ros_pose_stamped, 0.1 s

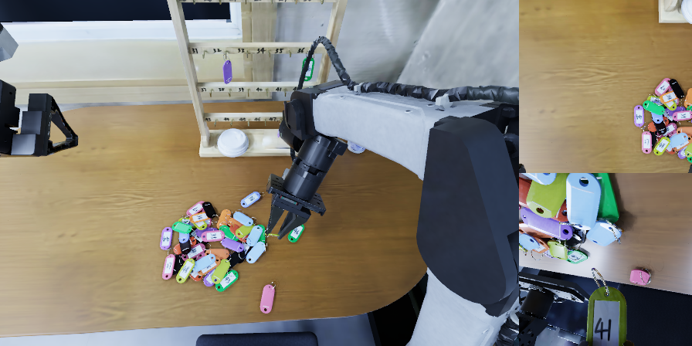R 236 -35 96, -51 41 -76, -29 -91 -30, 20. L 269 273 310, 46 0 -89, 0 -100 0, 93. Camera 55 3 548, 56 -2 -83, -2 -100 1
right_pose: {position: {x: 0.2356, y: -0.0350, z: 0.0960}, orientation: {x: -0.933, y: 0.095, z: 0.291, w: 0.188}}
right_gripper: {position: 0.0203}
left_pose: {position: {x: 0.2689, y: 0.2727, z: 0.3100}, orientation: {x: 0.971, y: 0.000, z: 0.237, w: 0.002}}
left_gripper: {position: 0.0930}

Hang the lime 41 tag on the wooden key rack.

right_pose: {position: {x: 0.2664, y: -0.0388, z: 0.1156}, orientation: {x: -0.937, y: 0.160, z: 0.211, w: 0.229}}
right_gripper: {position: 0.0158}
left_pose: {position: {x: 0.2688, y: 0.2727, z: 0.3102}, orientation: {x: 0.971, y: 0.001, z: 0.237, w: 0.002}}
left_gripper: {position: 0.0932}
